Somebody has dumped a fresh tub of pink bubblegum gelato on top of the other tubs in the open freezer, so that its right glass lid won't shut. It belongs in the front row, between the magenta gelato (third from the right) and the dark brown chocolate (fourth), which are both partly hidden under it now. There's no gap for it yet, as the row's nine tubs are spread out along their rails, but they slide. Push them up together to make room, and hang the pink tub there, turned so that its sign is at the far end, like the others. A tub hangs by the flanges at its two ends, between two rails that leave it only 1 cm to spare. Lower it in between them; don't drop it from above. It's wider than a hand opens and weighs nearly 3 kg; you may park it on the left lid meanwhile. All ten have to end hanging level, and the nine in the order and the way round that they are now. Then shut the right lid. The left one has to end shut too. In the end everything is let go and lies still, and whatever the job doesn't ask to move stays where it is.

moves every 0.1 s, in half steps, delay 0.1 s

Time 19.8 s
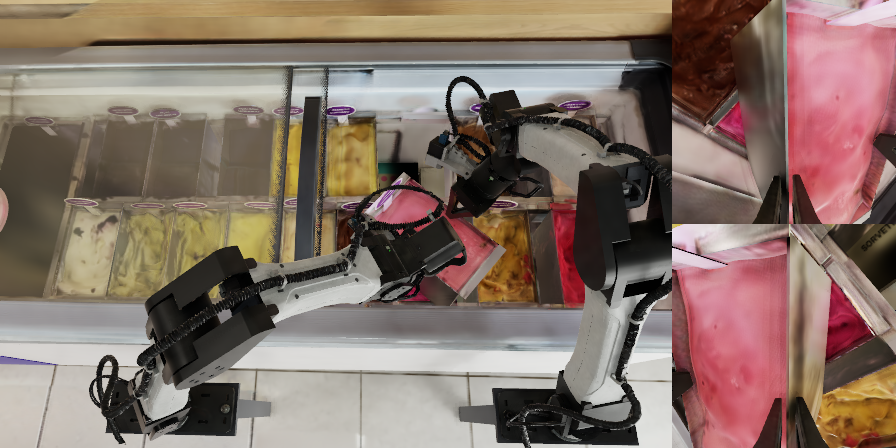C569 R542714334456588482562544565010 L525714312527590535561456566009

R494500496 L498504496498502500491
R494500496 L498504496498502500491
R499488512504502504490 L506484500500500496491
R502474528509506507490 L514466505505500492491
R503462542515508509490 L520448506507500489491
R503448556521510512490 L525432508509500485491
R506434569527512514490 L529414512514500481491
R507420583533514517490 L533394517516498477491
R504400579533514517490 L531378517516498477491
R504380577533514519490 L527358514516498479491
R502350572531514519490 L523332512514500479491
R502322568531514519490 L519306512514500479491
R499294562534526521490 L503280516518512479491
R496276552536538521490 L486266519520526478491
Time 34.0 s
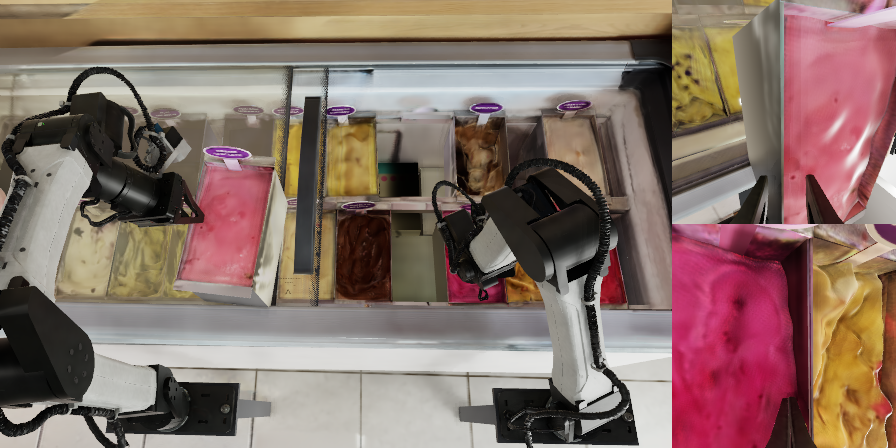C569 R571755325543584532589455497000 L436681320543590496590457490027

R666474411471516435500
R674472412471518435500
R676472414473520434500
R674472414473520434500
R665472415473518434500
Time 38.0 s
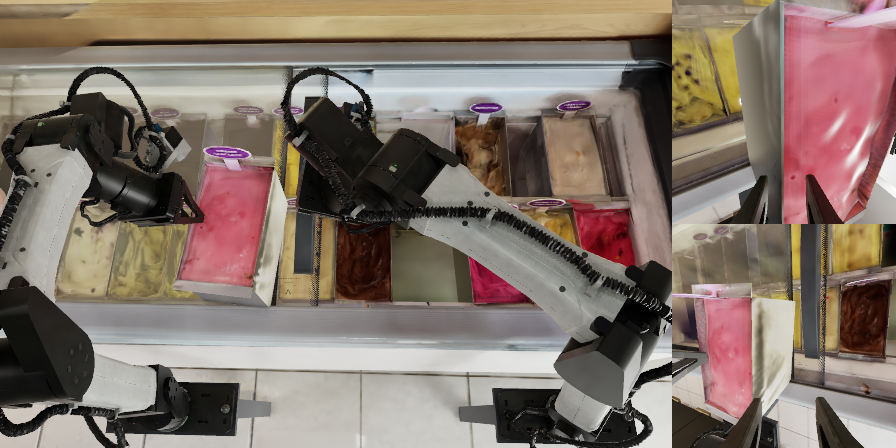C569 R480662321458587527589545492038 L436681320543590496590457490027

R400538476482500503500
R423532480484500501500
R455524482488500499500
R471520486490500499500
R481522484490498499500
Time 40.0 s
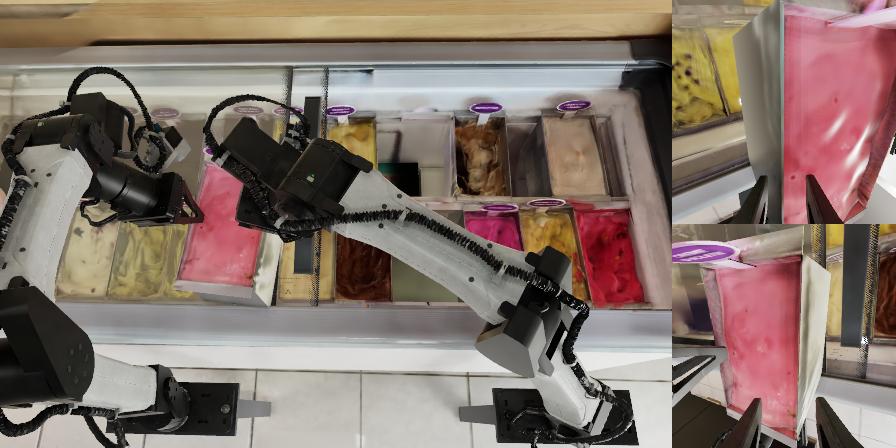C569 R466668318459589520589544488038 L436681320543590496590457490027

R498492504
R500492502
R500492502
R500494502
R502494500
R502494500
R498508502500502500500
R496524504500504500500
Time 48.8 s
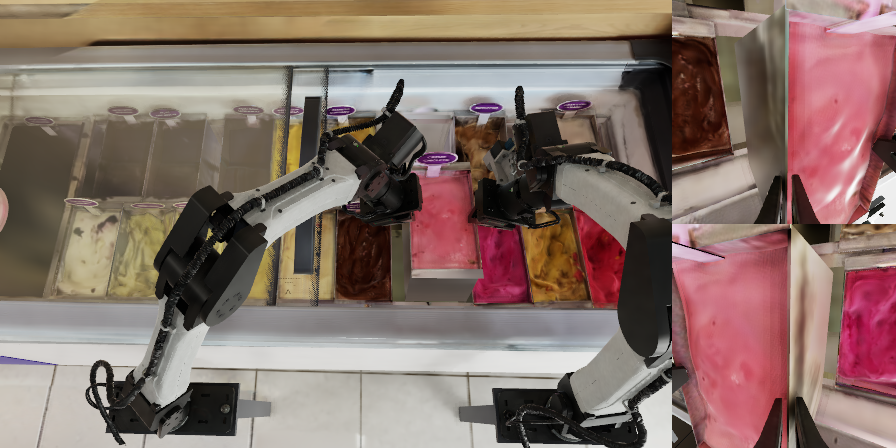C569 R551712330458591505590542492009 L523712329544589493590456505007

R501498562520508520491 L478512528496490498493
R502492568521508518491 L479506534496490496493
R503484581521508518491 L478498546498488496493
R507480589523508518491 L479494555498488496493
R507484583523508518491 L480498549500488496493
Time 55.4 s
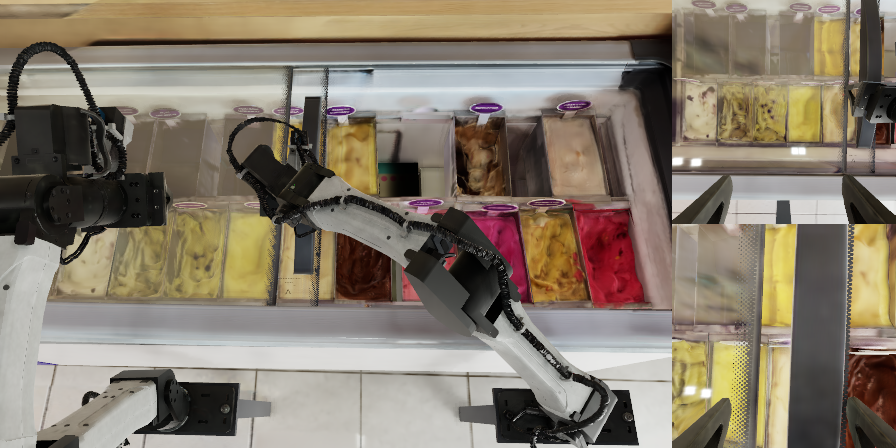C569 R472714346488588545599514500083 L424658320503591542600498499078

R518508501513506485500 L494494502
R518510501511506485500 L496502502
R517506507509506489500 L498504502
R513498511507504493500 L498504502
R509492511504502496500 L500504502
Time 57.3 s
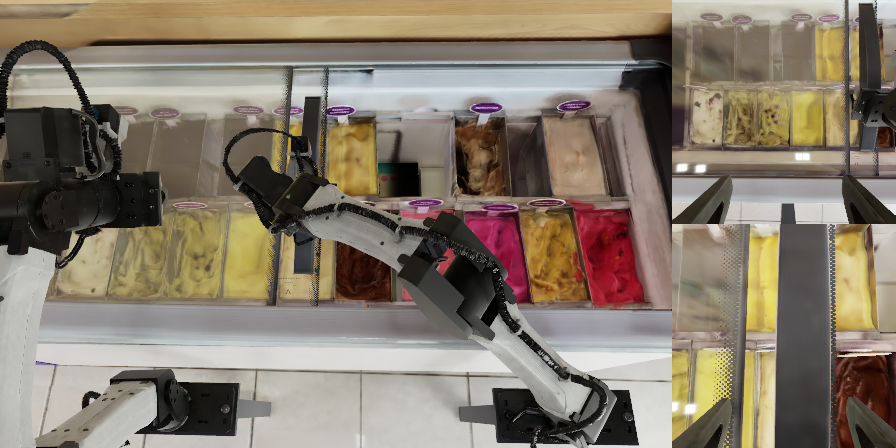C569 R474716346495586550600507498083 L423657320501590543600499499078

R496494500
R502494500500500502479
R506494500500500502478
R512494499500500502468
R518496497500500500479
R550500500498504494480
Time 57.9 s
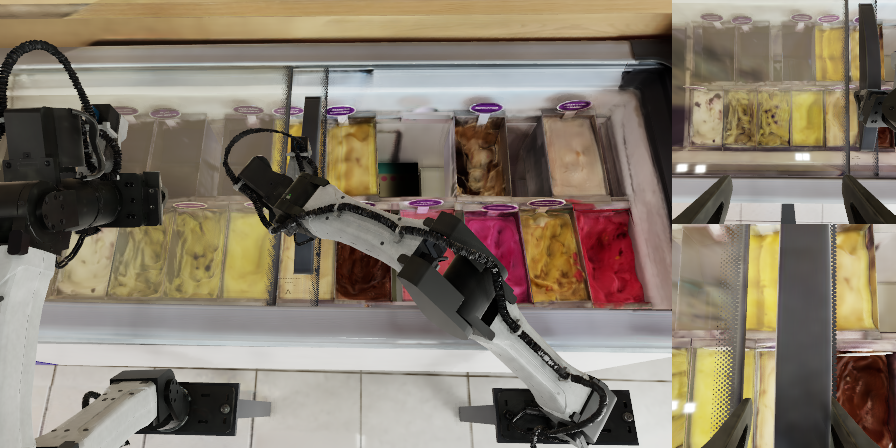C569 R475717345497587549600505498042 L423657320501590543600500499078

R572502502499506490489
R604500505499508486494
R644504504496512476500
R691508500491516465500
R727512495487518457500
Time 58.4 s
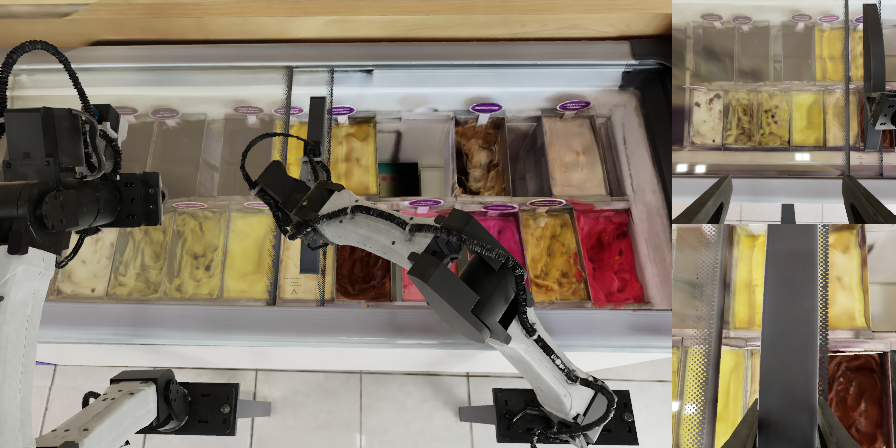C569 R482718344493586551600508499036 L423657320501590543600499499078

R750510490489518459505
R764508488491518461500
R776506485491520463500
R776504483491520463500
R772500482493520465500
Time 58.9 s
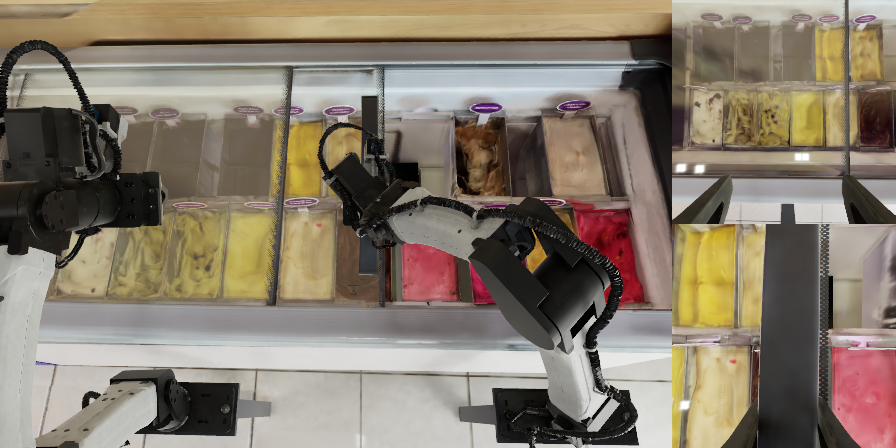C569 R513718343495588548600507498036 L423657320501590543600499499078

R766498484497520468500
R762494485500520470500
R758490485502520472500
R754484489504520474500
R749480492506520474500
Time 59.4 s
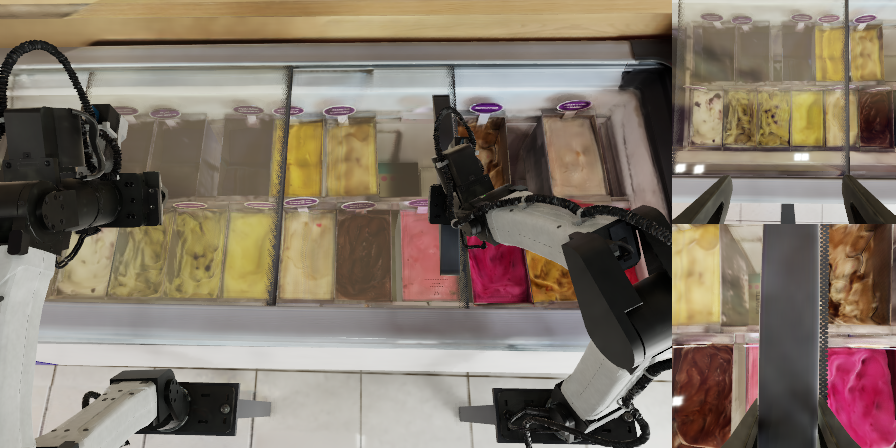C569 R549718342495589546600507498036 L423657320501590543600499499078

R745474498508520475500
R743468502512520475500
R744462504514520475500
R748458508516520475500
R752452513518520473500
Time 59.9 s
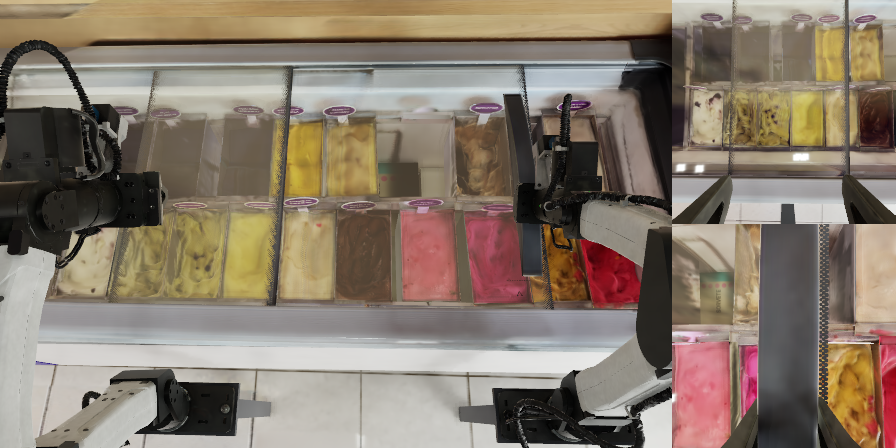C569 R585718342495589545600507497036 L423657320501590543600499499078

R756448515518518471500
R755444517517516469500
R757440517517516467500
R743438518519516467500
R733436517519514465500
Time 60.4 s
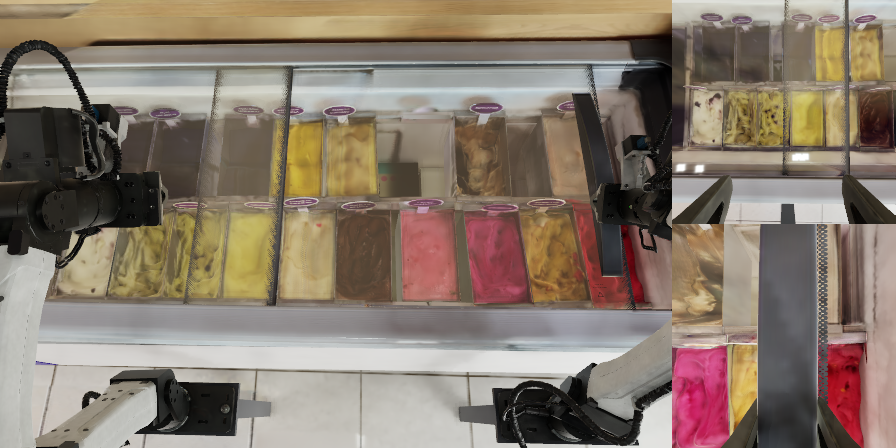C569 R619718341495589546600508497036 L423657320501590543600499499078

R705436517519514465500
R685436517519514465500
R667436518519514463500
R659434519519514463500
R661434517521514464500
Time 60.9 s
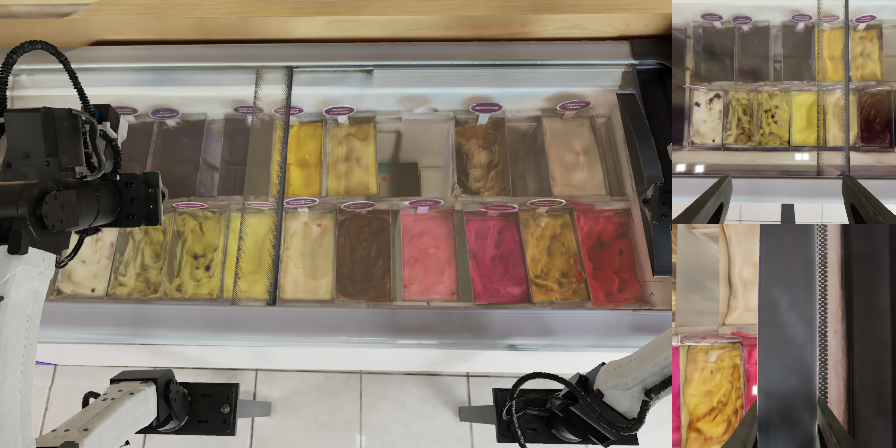C569 R636718340495589545600508496036 L423657320501590543600499499078

R667434518521514464500
R671434516521514464500
R673434514521514462500
R663434515523512462500
R653434515523512462500
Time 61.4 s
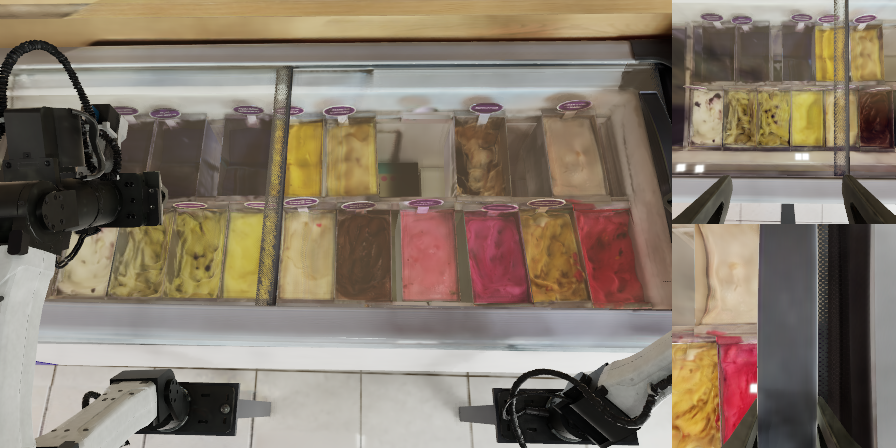C569 R647718340495589545600508497036 L423657320501590543600499499078

R637434515521514462500
R627434516521514462500
R627434516523514460500
R627434516523514460500
R627434516523514460500
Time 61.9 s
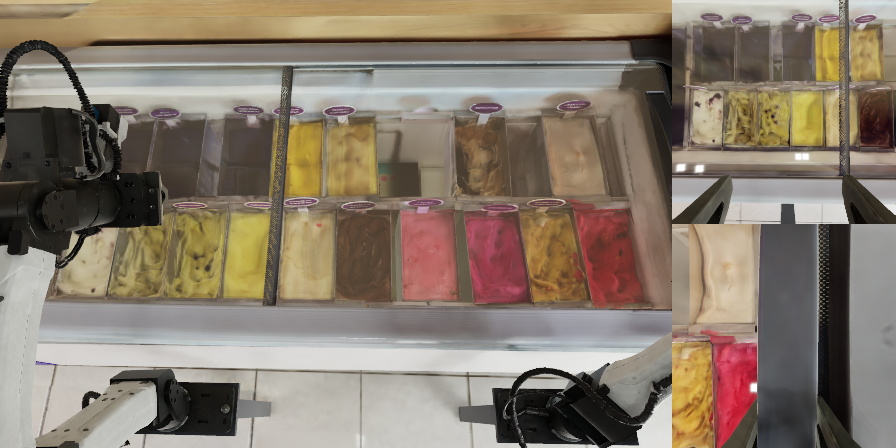C569 R648718340493589544600509497036 L423657320501590543600499499078

R627434516523514460500
R627434516523514460500
R627434516523514460500
R563466509512508481514
R500498500500500500508
R500480500
R496464500
R494428498
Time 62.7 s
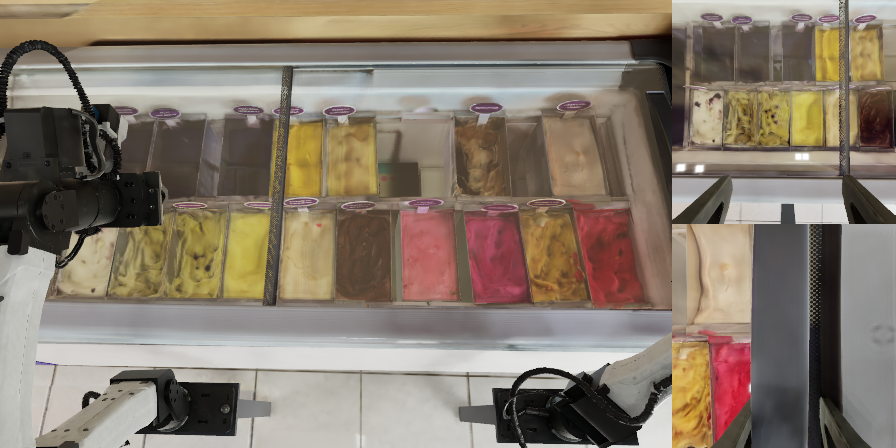C569 R649717340494590544600508497044 L423657320501590543600499499078

R488396495
R465366483504500494513
R442356469504500494513
R419364457502500496519
R400384448498498500512
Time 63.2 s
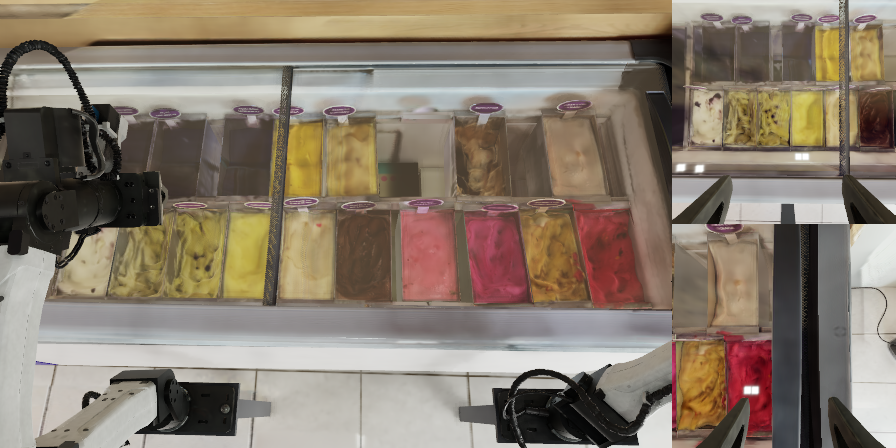C569 R646692337501588548600500498062 L423657320501590543600499499078

R402416444494500505514
R412434447491502507508
R433460456491504509507
R447478464491504509500
R464496475493504509500
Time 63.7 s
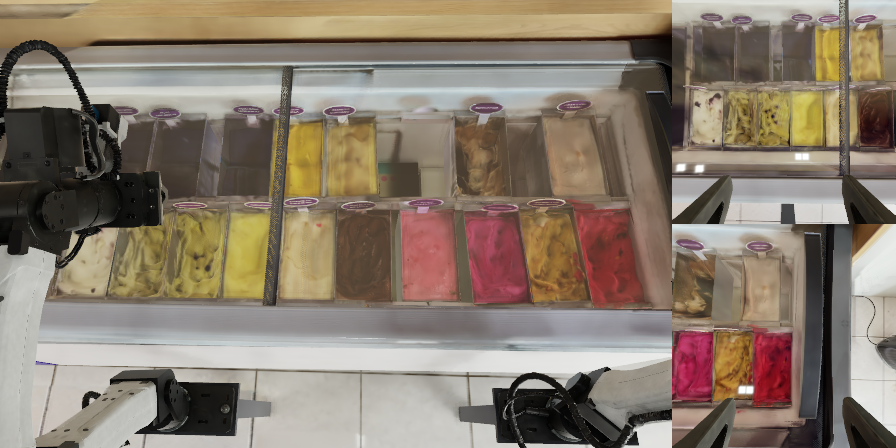C569 R633675330502588548600498500078 L423657320501590543600499499078

R473504482493504507500
R481506488496504506500
R483506493498504506500
R484504495500504506500
R484504495500504504500
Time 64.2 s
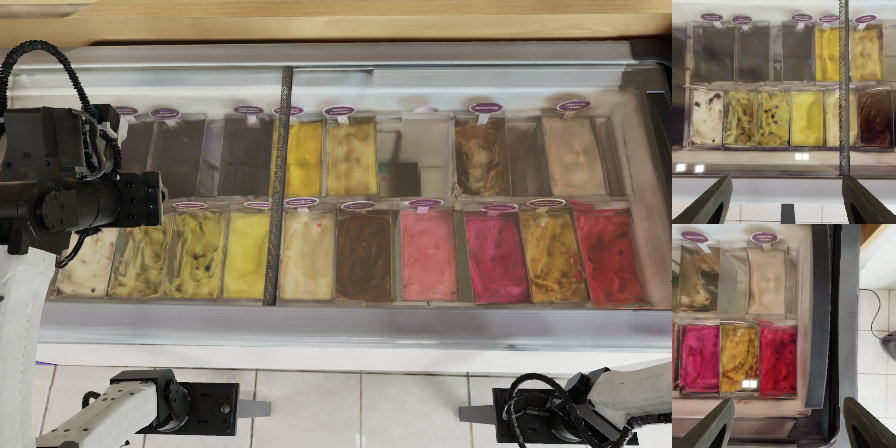C569 R632675329501589545600500499078 L423657320501590543600499499078

R486504495
R490502497
hold
hold
hold
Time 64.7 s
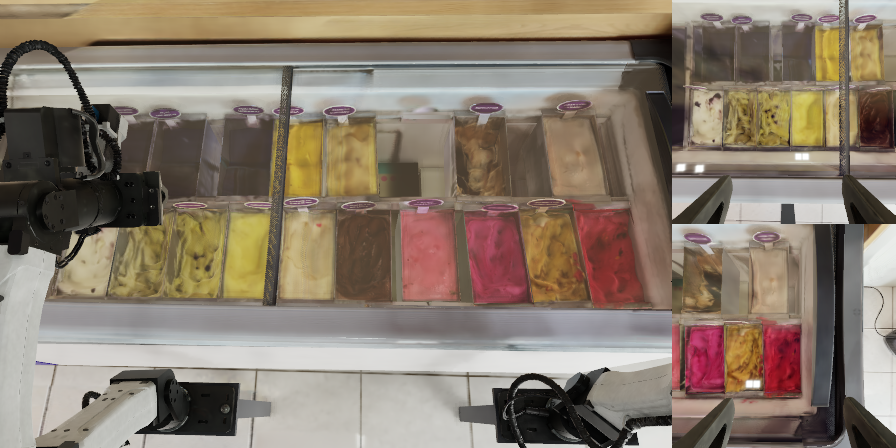C569 R630675328500589545600501497078 L423657320501590543600499499078

hold
hold
hold
hold
hold
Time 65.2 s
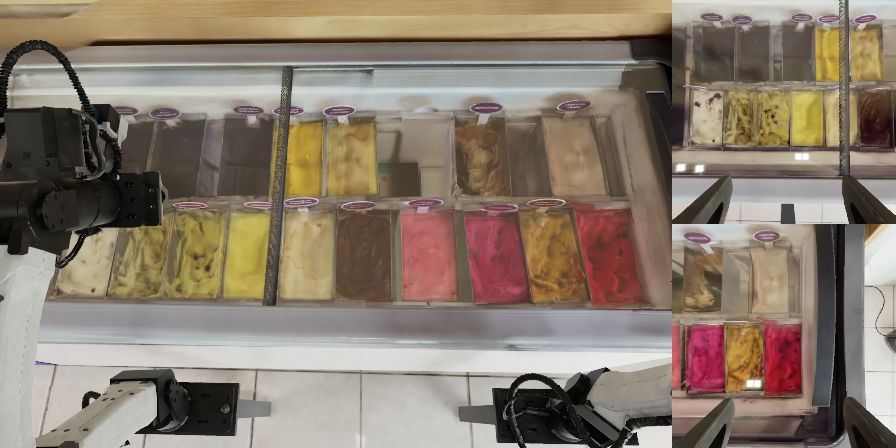C569 R630675328500589545600501497078 L423657320501590543600499499078

hold
hold
hold
hold
hold
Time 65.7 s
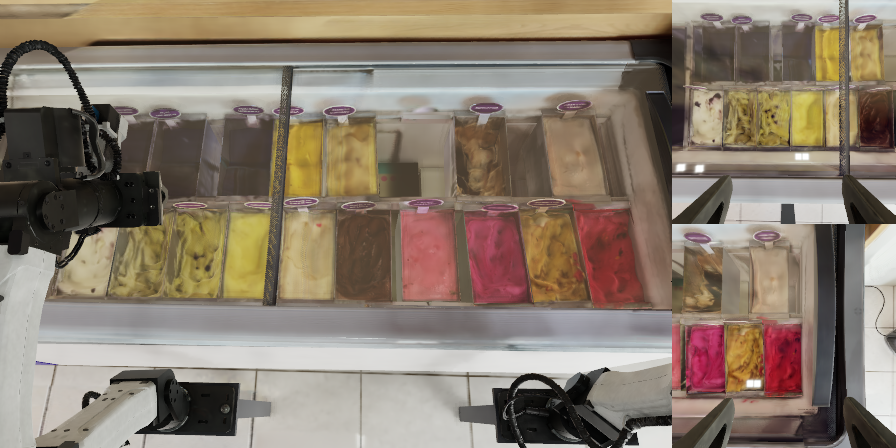C569 R630675328500589545600501497078 L423657320501590543600499499078

hold
hold
hold
hold
hold
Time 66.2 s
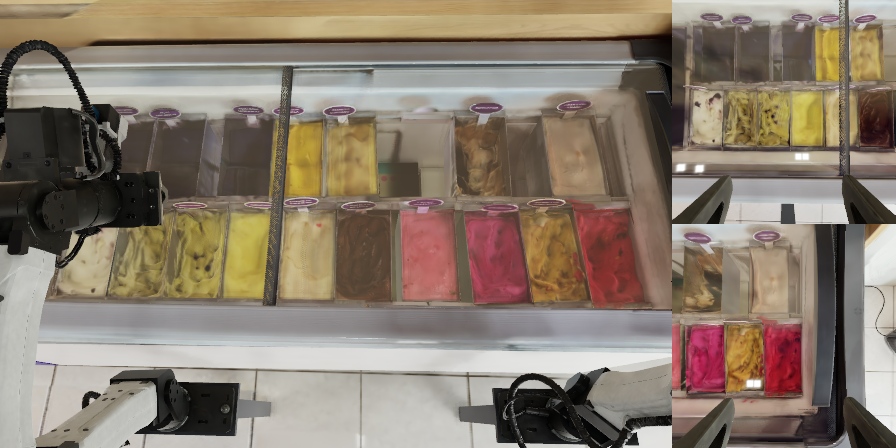C569 R630675328500589545600501497078 L423657320501590543600499499078

done
